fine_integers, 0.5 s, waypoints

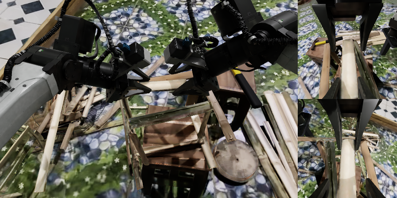R 302 -22 552, 8 76 -65, 99 4 17, 57. L 301 50 548, 8 -89 -46, -99 -1 -16, 29. Camera -48 61 961, 59 -3 -80, -6 -100 0
30198,-2247,55199,-16518,-18512,-9295,5695,30141,5048,54777,15227,-16559,10929,2865

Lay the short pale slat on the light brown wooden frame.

30364,-2447,54295,-16890,-18487,-8993,5614,30146,5051,54772,15235,-16556,10927,2402
